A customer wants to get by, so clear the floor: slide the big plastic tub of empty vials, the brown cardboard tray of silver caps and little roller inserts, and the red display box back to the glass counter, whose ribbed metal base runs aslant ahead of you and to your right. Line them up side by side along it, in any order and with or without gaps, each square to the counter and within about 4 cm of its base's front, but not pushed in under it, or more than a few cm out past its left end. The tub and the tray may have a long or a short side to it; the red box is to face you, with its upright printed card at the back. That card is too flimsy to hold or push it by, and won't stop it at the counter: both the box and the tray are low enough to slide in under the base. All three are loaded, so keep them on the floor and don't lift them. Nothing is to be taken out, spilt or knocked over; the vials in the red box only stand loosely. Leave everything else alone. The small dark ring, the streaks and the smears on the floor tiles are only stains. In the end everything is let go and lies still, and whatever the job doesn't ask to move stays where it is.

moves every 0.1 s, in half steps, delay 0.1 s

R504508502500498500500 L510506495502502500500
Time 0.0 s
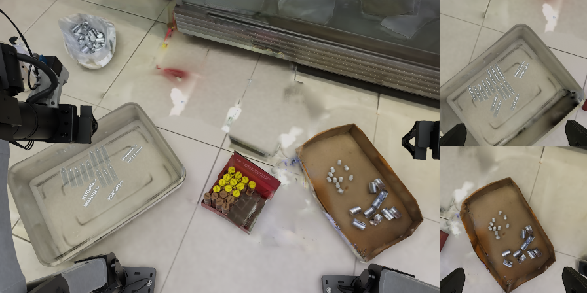C564 R604624313502590543600501493092 L425624321502588548600500497092

R506518504500496500500 L517514489
R510526507502490500500 L537524478508508499500
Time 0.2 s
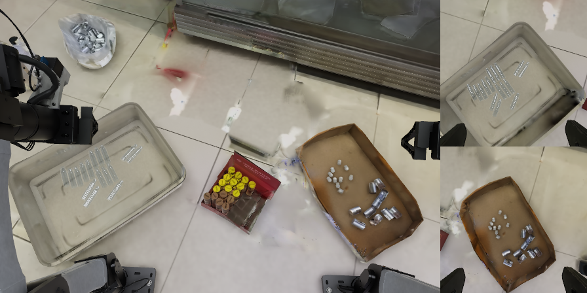C564 R604625313502590543600501493092 L425626320502588547600499496092

R510528507502488502500 L554526471514512499500
R504516504504488502500 L544514473512508499500
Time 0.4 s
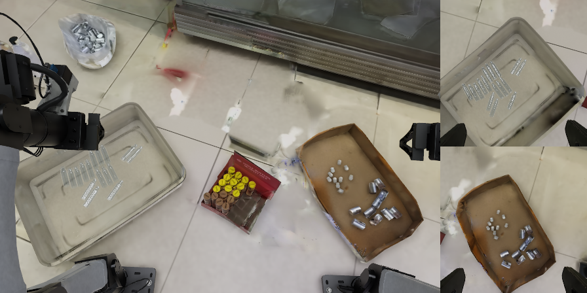C564 R605628314502591542600501493092 L427628320503588547600499495092

R504520506506484502488 L544518473512506499500
R509528509506482502488 L549526475512508499500
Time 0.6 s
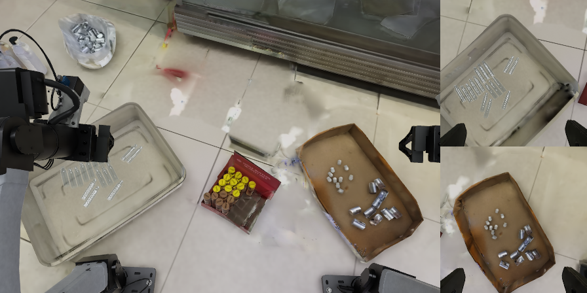C564 R607631314500591541600502496090 L433631316506587550599499490092

R508530507506482502493 L550532469510508499500
R506530508506480502487 L552530469512506499500
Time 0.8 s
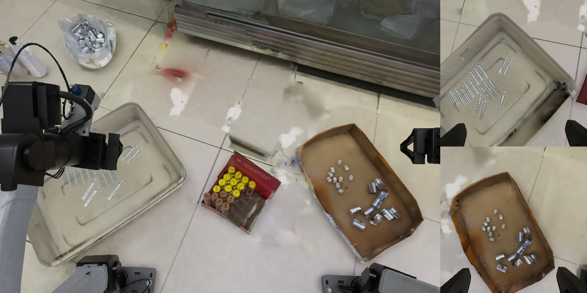C564 R609635315499591541600502498082 L437634314508586551599499486092

R507532510506478502487 L554532469512506497500
R509534509506478502494 L556538466512506497500
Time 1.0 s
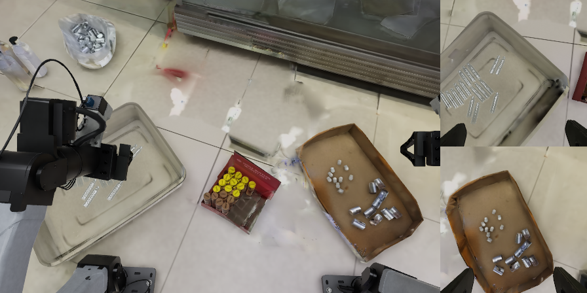C564 R610638316497591541600502501073 L443638311511584553598500481092

R509536511506476502486 L554538467512506497500
R511540513506476504486 L554538467512504497500
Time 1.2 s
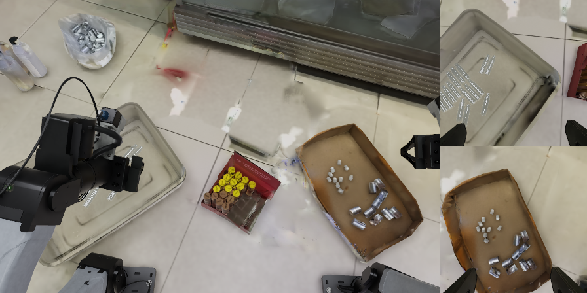C564 R611641316496591542600502505067 L448642307514583554597500476092

R511544515504476504492 L552538469512502497500
R503530512502480504500 L531524482510496497500
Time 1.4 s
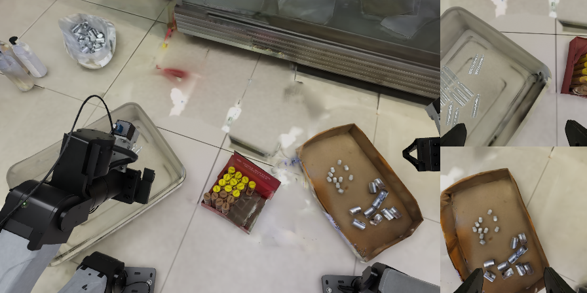C564 R613645317494590542600502509058 L454646304517582555596500471092

R503530512502480504487 L529524482510496495500
R507532514506480504487 L539526482514498495500
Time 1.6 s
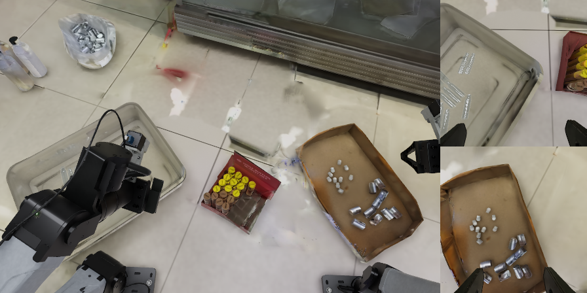C564 R614648317491591541599503513055 L457649301518581556595500469092

R513544515504480504493 L552536471514504495500
R505532510502484504500 L531522484510496495500
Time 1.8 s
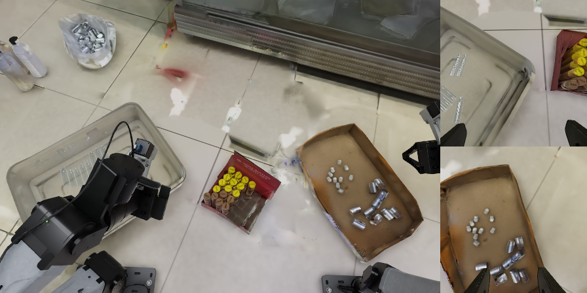C564 R615651318490590542599503517046 L462652299521579557594500465092

R505530512504482504490 L527520486512494495500
R507532514506482504490 L539524484514498493500
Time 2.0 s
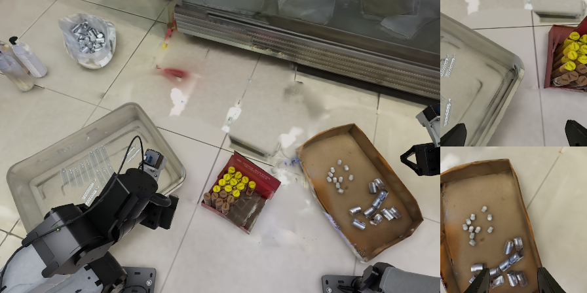C564 R616654319488591541598504520044 L465655296523578558593500463092

R511542515504480504494 L551536475514502493500
R505532510502484504500 L531522486510496493500
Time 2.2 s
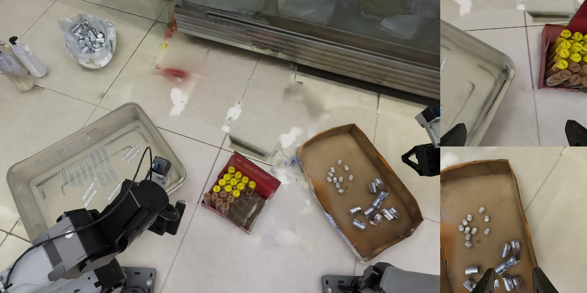C564 R618657320487590541597504523038 L470658294526576559591500459092

R505530512504482504495 L531520488510494493500
R509532513506482504495 L543526483512498493500
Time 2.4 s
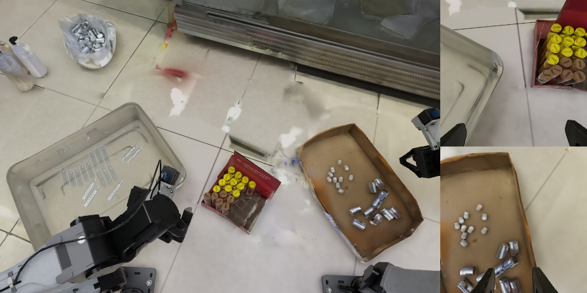C564 R619661320485590540597505526036 L473660292528575560591500458092

R513544515504480504500 L555540475512504495500
R505532510504484504500 L531528486510498497500
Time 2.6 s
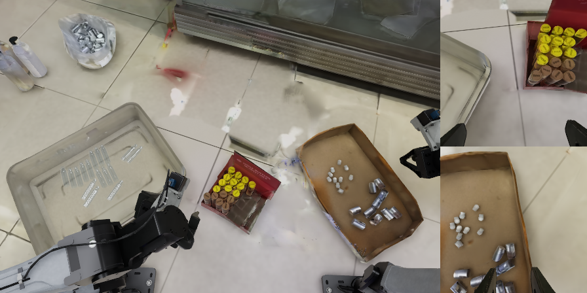C564 R620664321484590540596505529034 L478663289531573560589499455092

R505528510504484504500 L531524486512498495500
R505526512506484504500 L541524483511500491500
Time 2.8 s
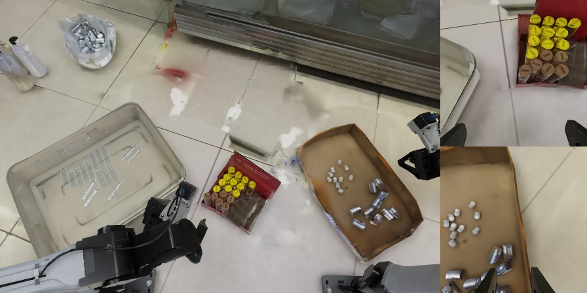C564 R621667322482590539595505531034 L480667287531574560588501453092

R509532513504484504500 L547528479511502491500
R505528510504486506500 L535528484510500495500
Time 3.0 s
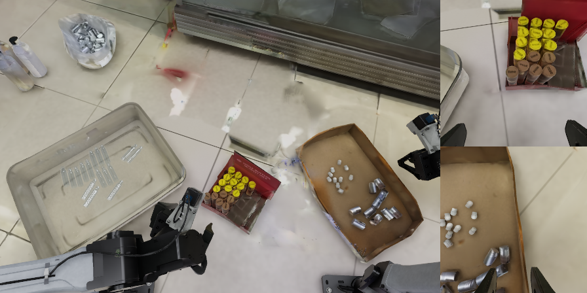C564 R622669322481590539594505534034 L485669285535571561587499451092

R503522510504486504500 L527520488510498495500
R503518510506488504500 L524512493508498496500
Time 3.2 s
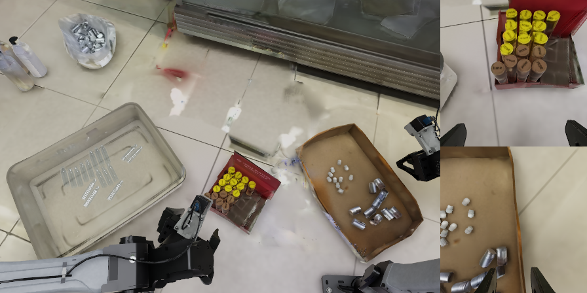C564 R623671323479590538593506536034 L488672283536570561586501449092

R503516510506488504500 L522508495508500494500
R502514508504490504500 L518508495508500496500
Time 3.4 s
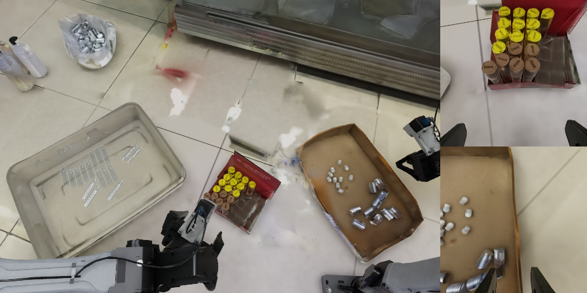C564 R624673323478590538592506539034 L491674282537569562586501448092

R501512508504492504500 L514506495506500496500
R501510508504492504500 L514506495506500498500
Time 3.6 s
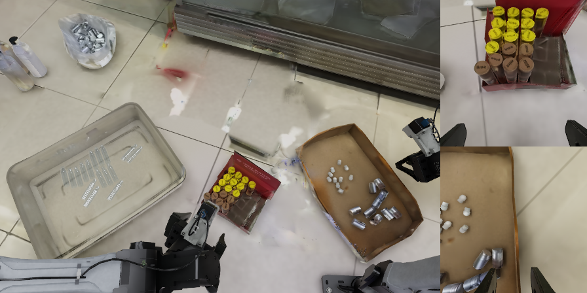C564 R624675323478590537591506540034 L492675281538568562585500448092

R501508508506492504500 L514504497506500496500
R501508508506492504500 L514504495506500496500
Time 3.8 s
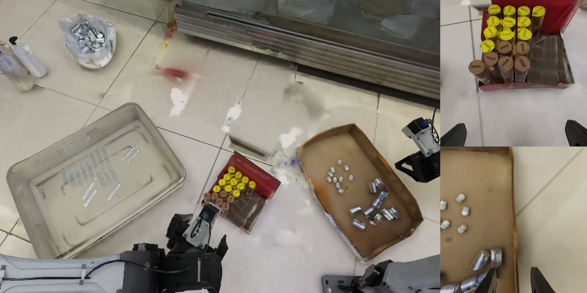C564 R624675324477590537591506541034 L493676281538568562585500447092

R501508508504494504500 L512504495506500498500
R498506506504494504500 L508500499506498498500
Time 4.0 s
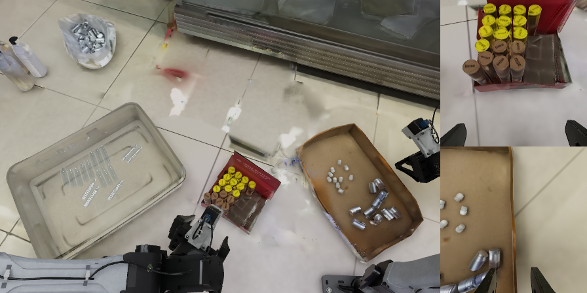C564 R625676324477590537590506542034 L494677280539567562584500446092

R498504506504496504500 L504498502504498498500
R499500508506496504500 L502494504504496496500
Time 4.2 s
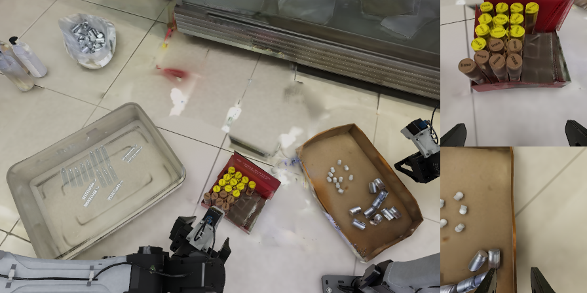C564 R625677324476590536590506543034 L495678280539567563584501446092

R496498506504496504500 L502494502504498496500
R496500506504496504500 L502494504504498496500
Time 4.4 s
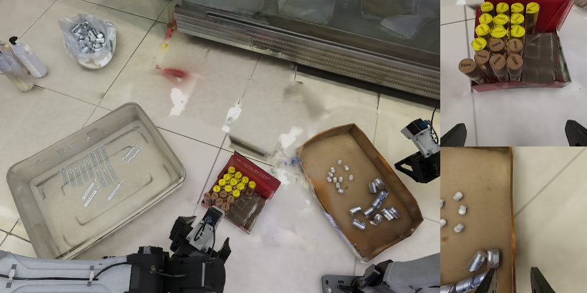C564 R625677324476590537590506543034 L495678280539567563584501446092

R496500506504498504500 L502494502
R496498506 L502496502
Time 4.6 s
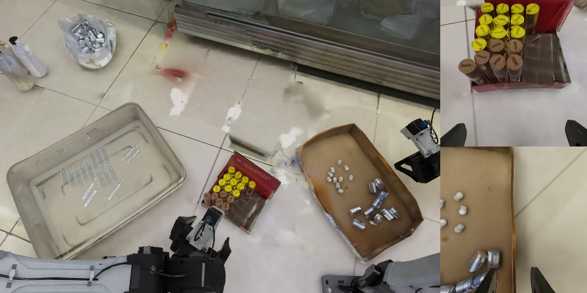C564 R625677324476590537590506544034 L495678280539567563584501446092

R498498504 L502496502
hold
